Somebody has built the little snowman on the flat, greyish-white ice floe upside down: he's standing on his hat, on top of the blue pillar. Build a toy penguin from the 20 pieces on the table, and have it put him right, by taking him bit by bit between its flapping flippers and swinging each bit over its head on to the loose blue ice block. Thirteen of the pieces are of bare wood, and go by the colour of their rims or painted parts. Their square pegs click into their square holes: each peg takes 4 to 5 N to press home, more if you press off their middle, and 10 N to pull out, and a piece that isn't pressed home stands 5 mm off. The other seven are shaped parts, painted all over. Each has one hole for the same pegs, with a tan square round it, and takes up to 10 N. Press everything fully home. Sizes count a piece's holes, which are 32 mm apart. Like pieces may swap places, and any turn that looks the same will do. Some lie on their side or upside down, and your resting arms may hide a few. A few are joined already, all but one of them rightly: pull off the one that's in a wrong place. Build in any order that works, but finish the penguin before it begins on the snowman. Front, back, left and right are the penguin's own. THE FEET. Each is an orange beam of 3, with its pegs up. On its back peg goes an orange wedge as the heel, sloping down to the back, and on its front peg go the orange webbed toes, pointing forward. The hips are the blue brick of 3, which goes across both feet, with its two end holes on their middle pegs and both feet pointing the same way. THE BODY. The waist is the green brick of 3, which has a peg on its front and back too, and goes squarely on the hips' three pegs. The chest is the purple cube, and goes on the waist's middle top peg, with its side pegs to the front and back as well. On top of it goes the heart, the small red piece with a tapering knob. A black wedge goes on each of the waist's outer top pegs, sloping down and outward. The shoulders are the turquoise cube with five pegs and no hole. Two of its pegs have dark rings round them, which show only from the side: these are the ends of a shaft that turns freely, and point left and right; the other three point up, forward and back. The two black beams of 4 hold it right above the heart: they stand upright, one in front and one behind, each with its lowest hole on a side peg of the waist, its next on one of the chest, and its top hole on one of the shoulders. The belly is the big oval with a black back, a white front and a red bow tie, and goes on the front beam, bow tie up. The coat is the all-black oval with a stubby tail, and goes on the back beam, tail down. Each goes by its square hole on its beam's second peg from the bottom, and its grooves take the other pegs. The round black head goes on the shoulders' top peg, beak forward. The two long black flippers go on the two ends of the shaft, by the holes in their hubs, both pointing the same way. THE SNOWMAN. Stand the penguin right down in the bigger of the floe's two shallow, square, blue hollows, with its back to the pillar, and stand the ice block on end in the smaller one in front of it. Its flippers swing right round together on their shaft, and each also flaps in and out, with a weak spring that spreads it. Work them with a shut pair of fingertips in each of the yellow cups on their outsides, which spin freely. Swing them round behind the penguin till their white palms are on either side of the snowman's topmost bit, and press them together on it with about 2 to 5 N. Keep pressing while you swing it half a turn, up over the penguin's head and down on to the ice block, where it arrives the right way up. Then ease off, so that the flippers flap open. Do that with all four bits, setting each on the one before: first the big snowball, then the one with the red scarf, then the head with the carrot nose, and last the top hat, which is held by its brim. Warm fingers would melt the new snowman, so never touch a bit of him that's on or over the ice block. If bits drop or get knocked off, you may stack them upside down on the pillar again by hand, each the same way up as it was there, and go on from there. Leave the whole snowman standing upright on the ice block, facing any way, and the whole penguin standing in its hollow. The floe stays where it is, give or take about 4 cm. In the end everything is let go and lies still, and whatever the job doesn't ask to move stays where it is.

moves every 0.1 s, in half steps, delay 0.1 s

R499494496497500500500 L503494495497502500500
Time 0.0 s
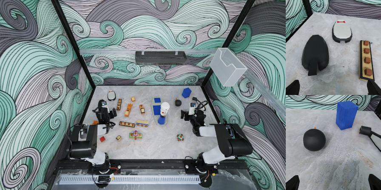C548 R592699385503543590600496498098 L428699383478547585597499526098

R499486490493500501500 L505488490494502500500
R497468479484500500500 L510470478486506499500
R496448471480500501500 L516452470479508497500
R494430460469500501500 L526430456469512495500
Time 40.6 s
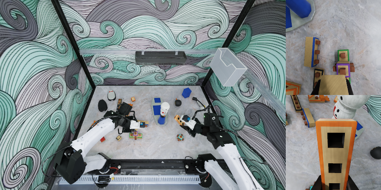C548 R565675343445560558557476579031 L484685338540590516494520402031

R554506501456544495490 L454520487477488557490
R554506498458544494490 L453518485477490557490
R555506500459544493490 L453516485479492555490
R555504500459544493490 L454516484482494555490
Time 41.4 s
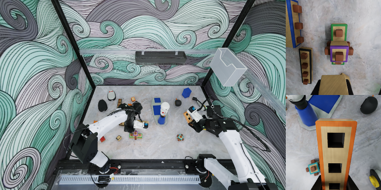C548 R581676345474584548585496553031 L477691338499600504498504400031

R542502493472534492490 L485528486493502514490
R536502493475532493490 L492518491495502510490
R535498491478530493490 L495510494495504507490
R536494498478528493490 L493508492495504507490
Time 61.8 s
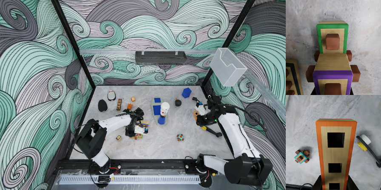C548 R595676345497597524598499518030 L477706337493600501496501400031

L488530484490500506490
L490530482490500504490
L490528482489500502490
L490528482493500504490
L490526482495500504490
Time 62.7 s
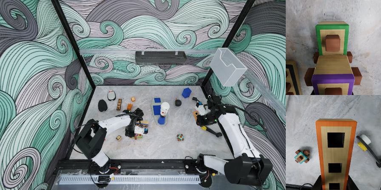C548 R595676345497597524598499518030 L477706337494600501496501400031

L488524484488498508490
L490524482487500506490
L488524484490500504490
L488524484492500507490
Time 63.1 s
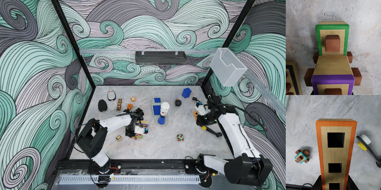C548 R595676345497597524598499518030 L477706337493600501496500400031

L491520484494500505490
L492514488495500504490
L495506494498500501490
L498496501503500500490
L498490501
L499484498
L499488498
L499490498
L499490498
L499490498
L499490498
L499490498
L499492498
L500492500
L499492498
L499492498
L499492498
L499492498
L499492498
L499492498
L502494499
L503496497
L504498499
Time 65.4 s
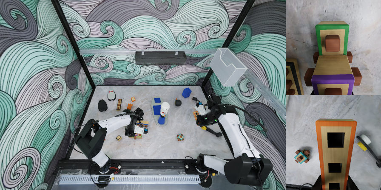C548 R595676345497597524598499518030 L476706337492600502496501400031

L504498499
L503498500
L503498500
L503498500
L503498500
L504498499
L503498500
L503498500
R496500501503498500490 L504504499
R493498501506494500490 L503512500
R482496500511486501490 L503510500
R470494499516478500490 L504506502
R458494497524468500490 L505506503500498497518
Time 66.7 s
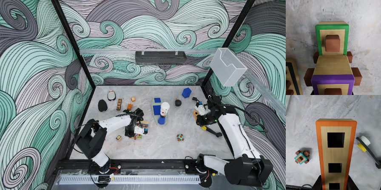C548 R594676345497596527598498520030 L476706336491600501496501400031

R449492499528462499490 L505506503500498497518
R445490500533458501490 L507494502500498497516
R440488504534454502490 L507482502
R440488507534454502490 L508462501
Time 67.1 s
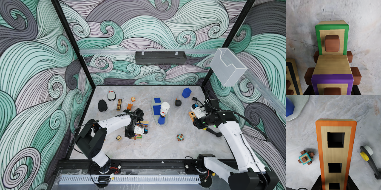C548 R587675344493592538593492537030 L476706336491600501496501400047

R438488508534454502490 L510442502
R436486508537454503490 L510438499500496494500
R437484510537454503490 L503444492499494493500
R437482510539454503490 L493458474495486488500
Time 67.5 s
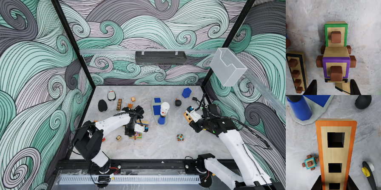C548 R579674343484585550582484555030 L477699337493600503496503400047

R437480510539456503490 L487464464494478484500
R436482508541456502490 L484470453495468476500
R434478509541456502490 L474480443492460472500
R435478511542456503490 L473486439489456469500
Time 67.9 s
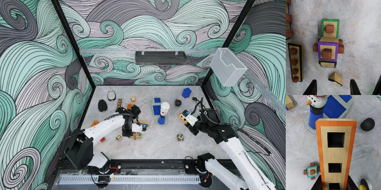C548 R571672343472576559569473568030 L474692332501600504506504400047

R435474511542456503490 L477484443487456466500
R434474509545458503490 L483484446486456465500
R433472508545456503490 L484484448486456465500
R433470508546458505490 L491482453484458463500
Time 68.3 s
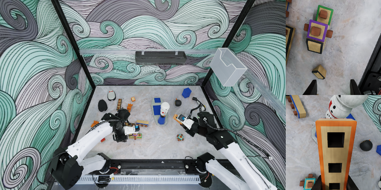C548 R563671343460565564553459574030 L468689323515599504528500404047

R434466509548458506490 L496480459483460462500
R431464506549458505490 L508480472480462462500
R433462505551458506490 L517480480479462460500
R432460504552458508490 L524480488477464459500
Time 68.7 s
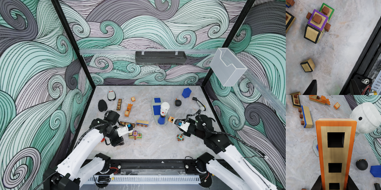C548 R555670343448554566538445574030 L464686318530595505548489413047

R433460502552460508490 L526476493479464457500
R431456499555458508490 L529474496478466456500
R429454498556458510490 L531472499478468456500
R432454498556460510490 L533470501476468454500
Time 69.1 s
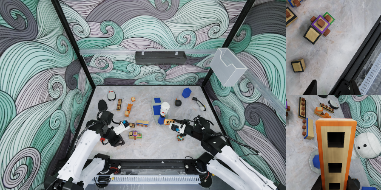C548 R546669343435540565525431567030 L465683317545589505561473425047

R431456496556460510490 L534468502476468454500
R432454495557462511490 L532466504475470453505
R432452492559462513490 L532466504475472453505
R433450489558462516490 L532464507472472453500
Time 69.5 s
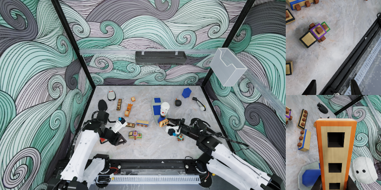C548 R538667344424527560515418555030 L468680317560580505566454440050

R434446488560462517490 L534464505471474451500
R436444487558466518490 L532460507468476451500
R440442486557468517490 L531460508467478449500
R441444490548474516490 L531458508465480451500
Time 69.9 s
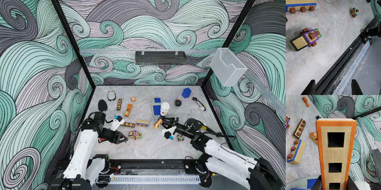C548 R528667344415514551509409540030 L471676317574568505562435456051

R444446496540480516490 L529456506465482451500
R450450501529486515490 L531454508462484451500
R456446504523492514490 L529452509462484451500
R471442504520494514490 L534452515460488450500
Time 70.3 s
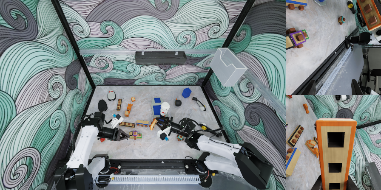C548 R520667345411508544507405530030 L474672318585553500551418474051

R484450500517496514490 L537450521458488452500
R494462500512498511490 L553450536458492454500
R496470498511500509490 L566450549461496457500
R496474498509500508490 L559456552470496465500
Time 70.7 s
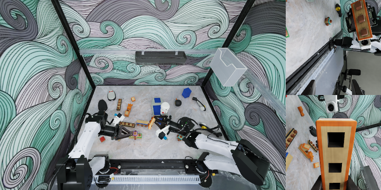C548 R518663345410503543509404526030 L480667320593536494536407495051

R496474498508498506490 L559458562473496468500
R496478498508498506490 L562460568472498471500
R496478498507498508490 L566462567474502473500
R496478498507500508490 L551464559482502476500
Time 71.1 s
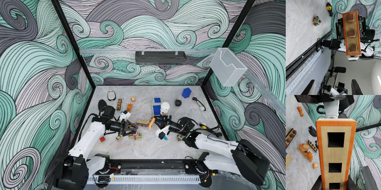C548 R517663345410503543509404525030 L488664325596526490527404508051

R496478498507500508490 L543466553486502478500
R497478497507498508490 L538468544489504481500
R497478497505500506490 L537470537491506484500
R497478497505500506490 L532472531495506485500
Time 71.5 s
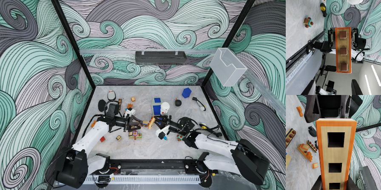C548 R517663345410502543510404525030 L496662333598518488520404520051

R497480497505500506490 L527474525498506486500
R497480497505500506490 L523478520500506487500
R497480497505500506490 L520482517501506489500
R497480497505498506490 L519484516501506489500
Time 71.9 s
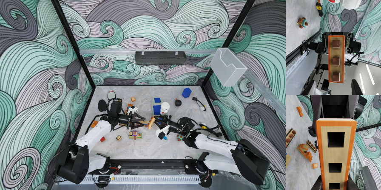C548 R517663345410502543510404525030 L500660336598514487517405525051

R497480497505498506490 L517486514502506490500
R499480498505500506490 L516488513502506490500
R499480498505500506490 L512488511503506492500
R499480498505500506490 L508490506506506492500
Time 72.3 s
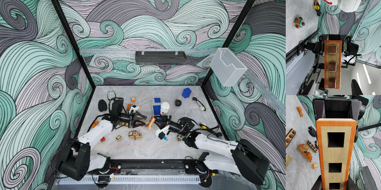C548 R517663345410502543510404525030 L502659338598512486515405527051

R499480498505500506490 L505490503506506492500
R499480498505500506490 L504492502508506493500
R499482498505500506490 L503494500506506495500
R500486500 L503496500506506495500
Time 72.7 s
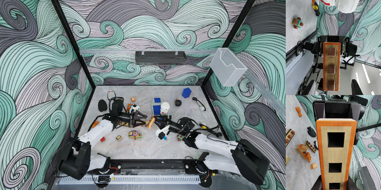C548 R517662345410501543511403524030 L502658339598511486514405528051

R500490500 L503496500506506495500
R500494500 L503496500506506495500
L503496500506506495500
L503496500506506495500
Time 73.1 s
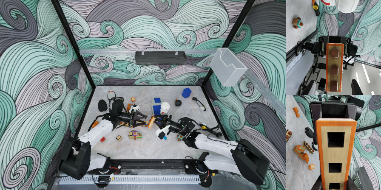C548 R517661345410499543512403522030 L502658339598510486514405528051

L503496500506504495500
L503494500507504496500
L502496499
hold
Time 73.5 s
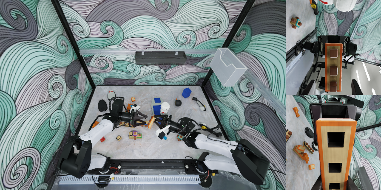C548 R517661345410499543512403522030 L503658339598509484513404526051

hold
hold
L508498501
L517500498
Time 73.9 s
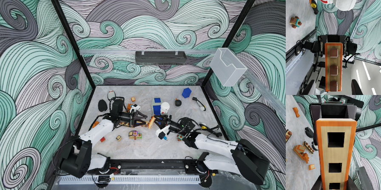C548 R517661345410499543512403522030 L503658339598509483513404525051

L523500499502502499500
L523500502
L521504506
L517504507
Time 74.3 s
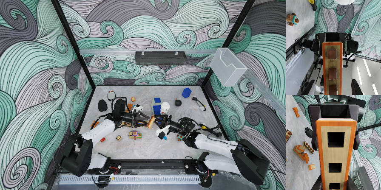C548 R517661345410499543512403523030 L506657337598508479513404524051

L515504508500494500500
L515504508500494500500
L517506507
L512504508500494500500
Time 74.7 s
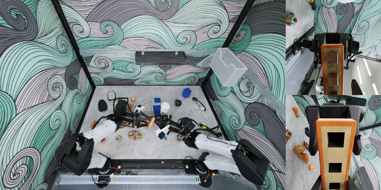C548 R517660345410498543512403523030 L508658336597507479512404523051

L506504510500494500500
L502504511498492501500
L501504510498492501500
L501504510498494501500
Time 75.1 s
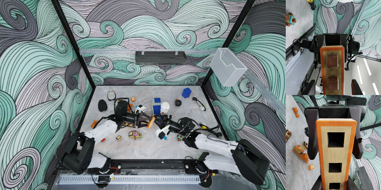C548 R517660345410498543512403523030 L510658336597507479512403523051

L499504508498494501500
L499502508498494501500
L501502507498494501500
L501502507498494501500
L501502507498494501500
L499504508498494501500
L499504508498494501500
L501504507498494501500
L501504507498494501500
L507504508498494501500
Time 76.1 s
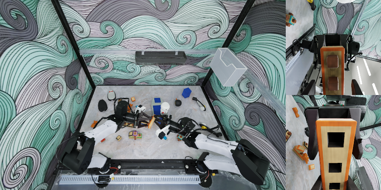C548 R517660345410498543512403523030 L510658336597507479512403523051

L512504505498494501500
L514504507498494501500
L515504508498492501500
L516504510498492501500
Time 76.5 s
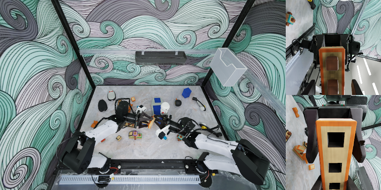C548 R517660345410498543512403523030 L511658336597507478512403523051

L513504509498492501500
L509504511498492501500
L503502513498492501500
L502502511498492501500
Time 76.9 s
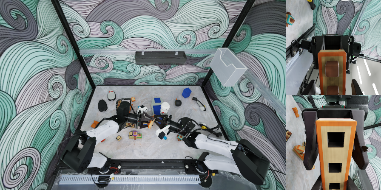C548 R517660345410498543512403523030 L513658336597507479512403523051

L501504510498494501500
L501502510498494501500
L501502510498494501500
L501502510498494501500
L501502510498494501500
L501502510498494501500
L502502509498494501500
L501502507
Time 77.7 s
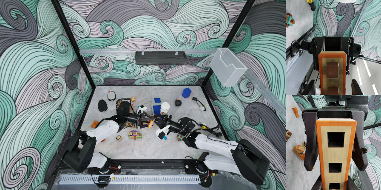C548 R517660345410498543512403523030 L513658336598507480512404524051

L501500504
hold
hold
hold
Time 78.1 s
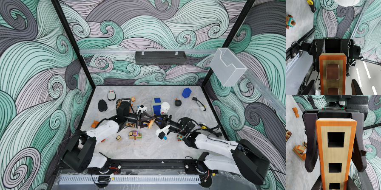C548 R517660345410498543512403523030 L513658337598508481512404525051

hold
L500500500501500502460
L500500500501500502460
L500500500500500500467
L500500500500500500470
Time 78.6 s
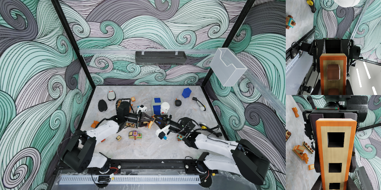C548 R517660345410498543513403522030 L513658337598508482512404525031

L500500500500500500470
L500500500500500500470
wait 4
R500502500499498498519
R500502500499498498519
R500502500499498498517
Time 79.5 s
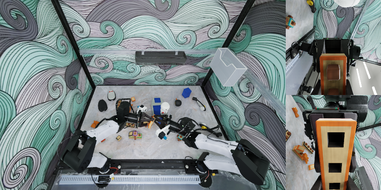C548 R517660345410498543513403522039 L513658337598508482512404525031

R500504500
R500506500
R500508500
R512508495
R521508490
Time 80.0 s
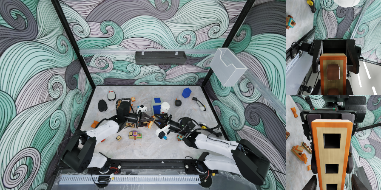C548 R517659345410497543513403522048 L513658337598508482512404525031

R531510484
R535522483
R534524484
R529524485 L497504500
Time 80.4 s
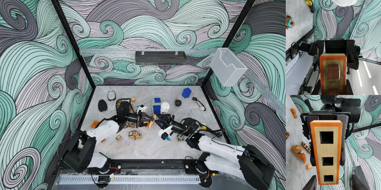C548 R521657343410495543515403520048 L513658337598507481512403523031

R522534486493498492500
R519542489491498492500
R518544490489498491500
R518542490489498491500
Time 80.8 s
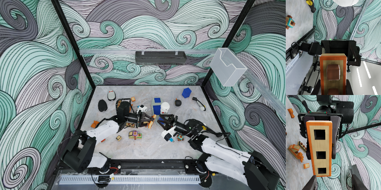C548 R524655341410493543516403518048 L513658337598508481512404524031

R518540490491498492500
R512540492491498492500
R507544496489498491500
R505542496489500491500
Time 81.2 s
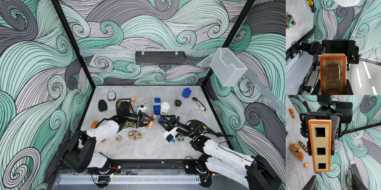C548 R526655340410493543516403518048 L513658337598508481512404525031

R503540497491500492500
R504538499491500492500
R504538499491500492500
R504538499491500492500
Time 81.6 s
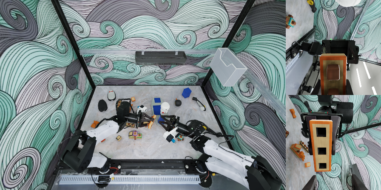C548 R526655340410494542516403519048 L513658337598508481512404525031

R504538499491500492500
R503536497491500492500
R504536499492500494500
R504536499492500494500
R503536500492500494500
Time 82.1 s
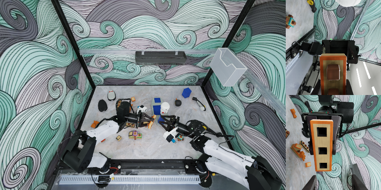C548 R526656340410494542515403519048 L513658337598508481512404525031

R503534500492500494500
R503534500492500494500
R503534500492500494500
R503534500492500494500
R503534500492500494500
R503530500492500494500
R502522499496500495500
R500512500
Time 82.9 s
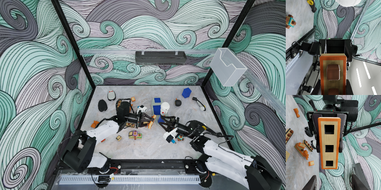C548 R527659340410497543514403521048 L513658337598508481512404525031

R500510500
R500506500
R500506500
R500504500
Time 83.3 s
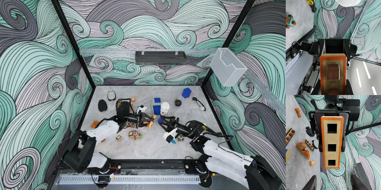C548 R527660340410498543513403522048 L513658337598508481512404525031

R500504500
R502504499
R500504500
R500504497
R500504497
R500504500
R500504500
R502504499
R504506499496502498500 L502504499504500502490
R507506499493504498500 L503510497507498505490
R520508501483508496500 L506522498512494511490
R528510502475514495500 L507532499519490516490
R539516508464522495500 L511546498525488523490
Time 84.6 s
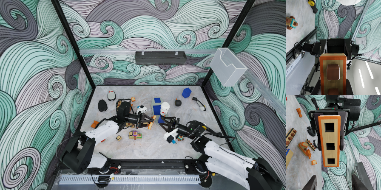C548 R528660339410500544512404525048 L513660336598510482514403521031

R545518512455526494500 L511554501532486531490
R551520516449530494500 L510560502536488535490
R554520517448534495500 L510558505538490538490
R554526514447534493500 L509552508541494541490
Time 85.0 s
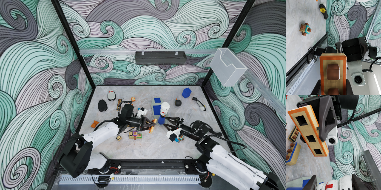C548 R535661340415509553515409539048 L515667333596525488526404508031

R555528511447534493500 L507548508541496541490
R557530511445536495500 L505546509541500541490
R558526508446536496500 L502548509539504543490
R558522506448538498500 L502546509539506543490
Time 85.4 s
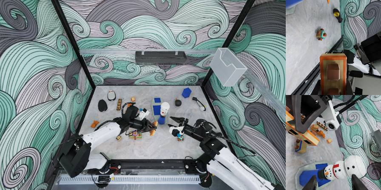C548 R543663342425524561521420557048 L517674332590544493543410490031

R559520504451538498500 L502548509538510544490
R558518503452538499500 L501554507535512546490
R559518501455538500500 L499552508534514545490
R558516500456538501500 L498550507534516545490
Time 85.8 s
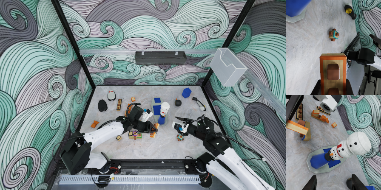C548 R551666343437540567532435569048 L518679331580560497557423470031

R557518501456540501500 L495548507532516543490
R555518500454540502500 L495546507531518545490
R555518500454540502500 L497544508531520545490
R557516498456540501500 L497542508531522545490
